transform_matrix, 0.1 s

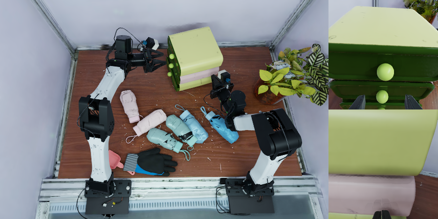R 478 -178 121, 94 32 -11, 33 -95 0, 0. L 540 63 190, 23 -93 -27, -97 -25 4, 42. Camera 15 45 927, 35 1 -93, -1 -100 -2
right matrix: 0.106 0.325 0.940 0.478 0.039 -0.946 0.323 -0.178 0.994 0.002 -0.113 0.121; gripper: 0.000
left matrix: 0.105 -0.967 0.233 0.540 -0.252 -0.252 -0.934 0.063 0.962 0.039 -0.270 0.190; gripper: 0.042

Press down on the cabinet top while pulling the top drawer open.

right matrix: 0.092 0.319 0.943 0.482 0.035 -0.948 0.317 -0.178 0.995 0.004 -0.099 0.126
left matrix: 0.090 -0.964 0.251 0.548 -0.258 -0.266 -0.929 0.041 0.962 0.019 -0.273 0.193
